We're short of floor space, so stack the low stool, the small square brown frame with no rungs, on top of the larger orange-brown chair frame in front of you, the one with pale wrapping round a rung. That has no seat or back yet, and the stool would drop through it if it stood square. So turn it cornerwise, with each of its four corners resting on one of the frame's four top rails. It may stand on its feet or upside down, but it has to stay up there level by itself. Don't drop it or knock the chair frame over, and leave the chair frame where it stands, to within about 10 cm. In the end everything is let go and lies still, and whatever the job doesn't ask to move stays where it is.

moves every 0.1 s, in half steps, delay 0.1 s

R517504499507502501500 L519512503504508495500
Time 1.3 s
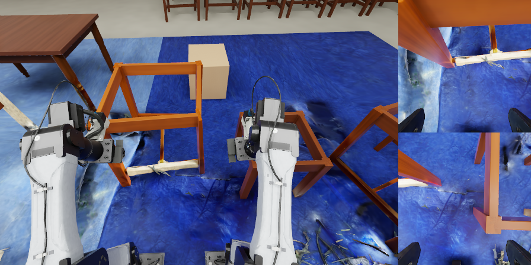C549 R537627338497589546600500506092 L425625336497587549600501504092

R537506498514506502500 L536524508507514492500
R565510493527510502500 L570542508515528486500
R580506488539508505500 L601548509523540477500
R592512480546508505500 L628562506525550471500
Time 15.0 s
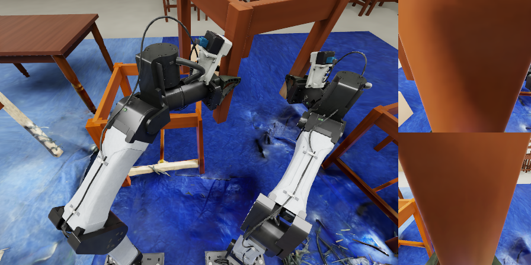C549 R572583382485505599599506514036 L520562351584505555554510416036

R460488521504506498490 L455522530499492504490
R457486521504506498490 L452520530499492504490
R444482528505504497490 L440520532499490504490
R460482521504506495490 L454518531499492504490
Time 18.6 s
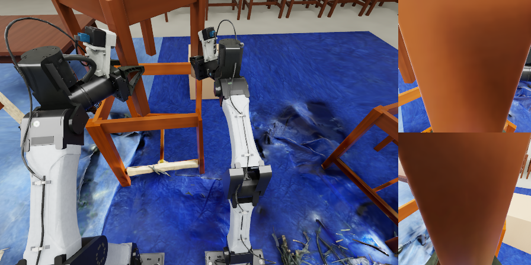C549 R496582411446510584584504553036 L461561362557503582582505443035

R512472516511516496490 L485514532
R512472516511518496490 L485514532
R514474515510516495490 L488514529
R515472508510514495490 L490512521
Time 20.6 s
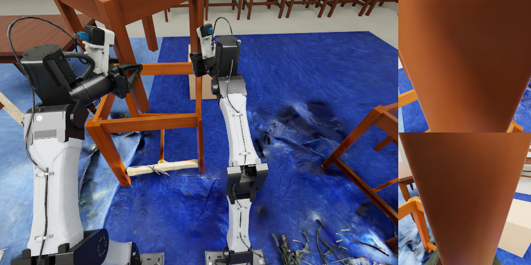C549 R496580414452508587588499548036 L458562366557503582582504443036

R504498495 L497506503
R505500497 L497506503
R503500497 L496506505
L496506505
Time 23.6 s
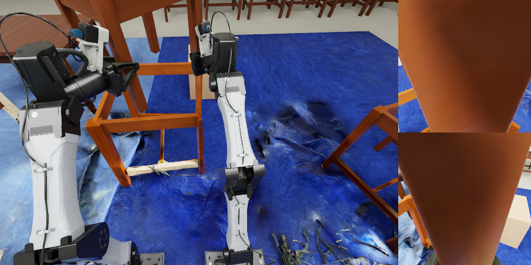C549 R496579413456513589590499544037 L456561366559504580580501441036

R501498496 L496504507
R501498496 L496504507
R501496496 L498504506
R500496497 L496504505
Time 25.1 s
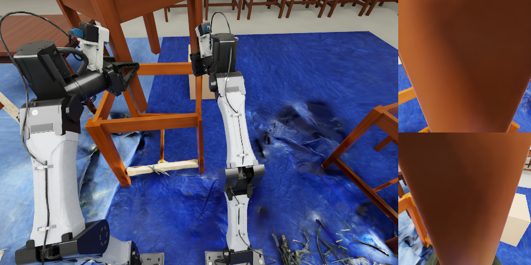C549 R496581414457513589590498544037 L456562367560505580580500440036

R514558481 L512566489
R522548472 L517558480500500497490
R519514469 L517532475505502497490
R517494465 L517516472507502498490
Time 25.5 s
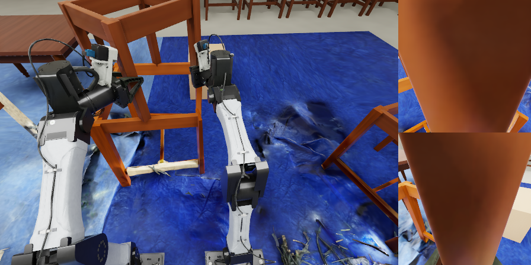C549 R495594415456515588589498545037 L456575369559507580581498441036

R516496469501500498490 L513514479
R514502475 L512520486
R514500478500500497537 L512514489501502496537
R514500481498500499537 L512510492500502497537
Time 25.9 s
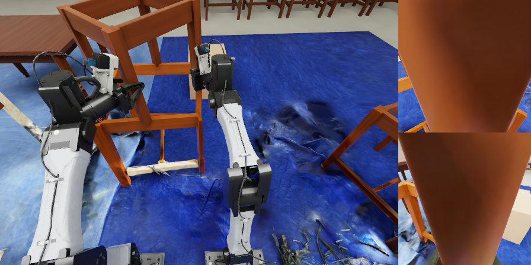C549 R495594413456512589589497545039 L456577367558504581581501442039

R513512485494500498529 L515508492497504495529
R505616534468500491500 L534494476490518481500
R497730604441500486500 L539492473489520477500
R491786644427500484500 L539492473489520477500
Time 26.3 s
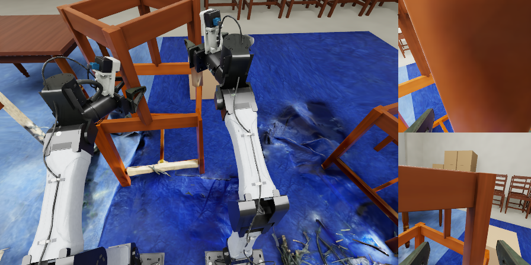C549 R498557393456481588590489543072 L452579369552506586585510448072

R492776637429500483500 L534492474489518477500
R494728607442500487521 L534490474489518477520
R495662573461498490521 L534488474489518477520
R503600527477498493510 L518482458490516478510
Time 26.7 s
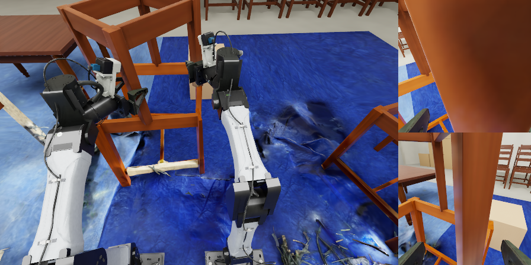C549 R498582406457504590590495544087 L453580369552506585585509448086

R515556489486498495500 L502480443492516479500
R522526463491498498500 L487474433495512482500
R523488446 L480468429496510483500
R517466441 L483470435495510485500
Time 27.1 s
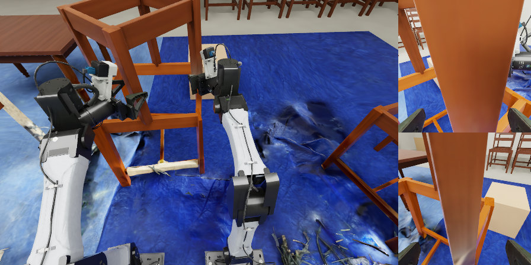C549 R501595407458514589590497543092 L452580364555505583583506445091

R511470448 L488478444493510486500
R506490466 L491482455493508486500
R505502476 L495480461495508488500
R504506480 L496480462495508488500
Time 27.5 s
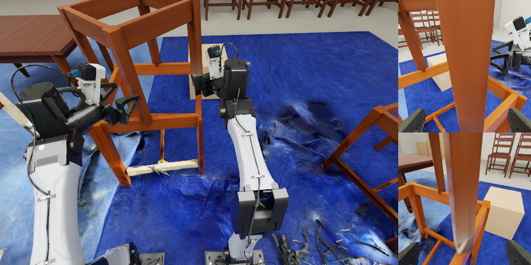C549 R504590400457511590590495544092 L449579359556505583583505444091

R506502478 L496480462496508489500
R504496474 L496478462496506489500
R505494473 L496476462496506489500
R503496476 L498476463499506489500
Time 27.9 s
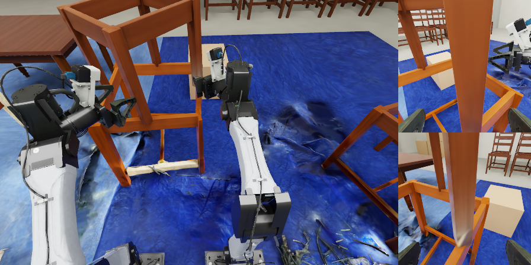C549 R505590397457512590590496544092 L447579357556506582582503444091

R502498483 L501476469499506489500
R499502489 L504478471498506490500
R498504493 L505480476498506490500
R498504493 L503482479498504490500
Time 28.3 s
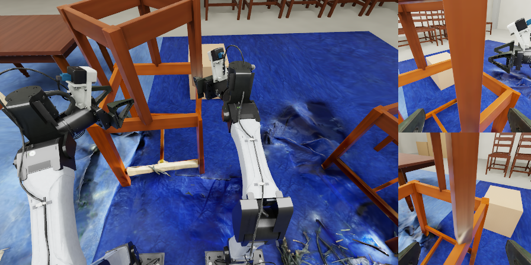C549 R506590396457511590590495544092 L446578355557505582582503443091

R498502493 L503482479496504489500
R498502493 L503482479496504489500
R498500493 L506482481498504490500
R498498496 L506486487497504492500
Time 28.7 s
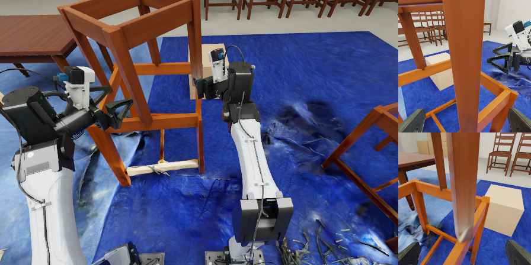C549 R505590395456512589590496544092 L446577354558505582582502442091

L504490493497502495500
L500492497
L498490499
L498490499
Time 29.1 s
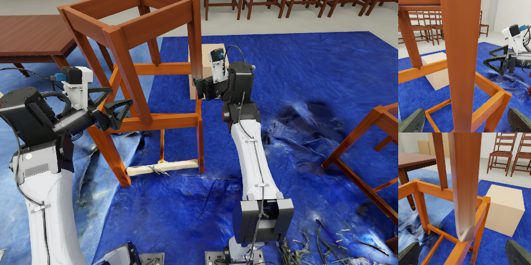C549 R505590395456512589589496545092 L447576352559504581581498441091

L499496502
hold
L499502504
L497502503
L497502503
L499502504
L499502504
hold
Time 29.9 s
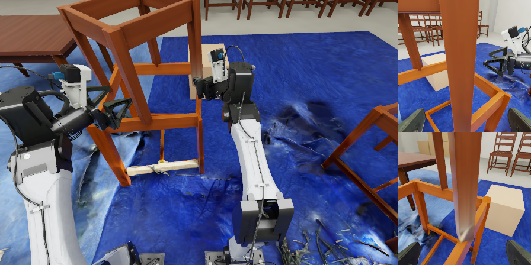C549 R505590395456512589589496545092 L447575352559504581581498441091

hold
hold
hold
hold
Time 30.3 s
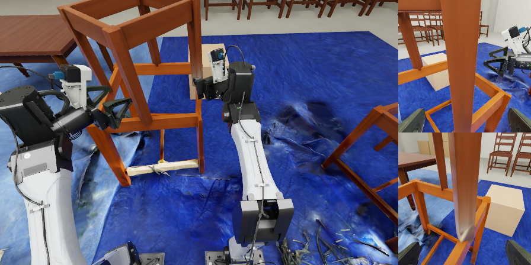C549 R505590395456512589589496545092 L446576352559504581581498441091

hold
hold
hold
hold
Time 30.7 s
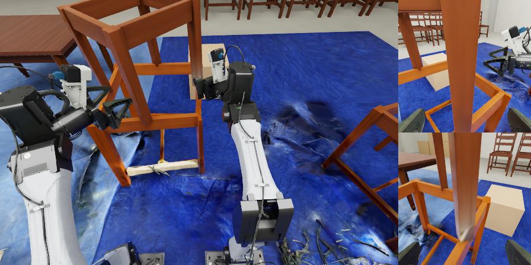C549 R505590395456512589589496545092 L446576352559504581581498441091

hold
hold
hold
hold
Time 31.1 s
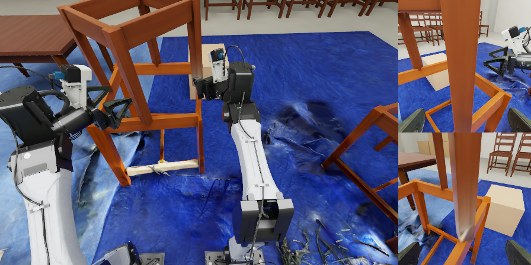C549 R505590395456512589589496545092 L446576352559504581581498441091

done
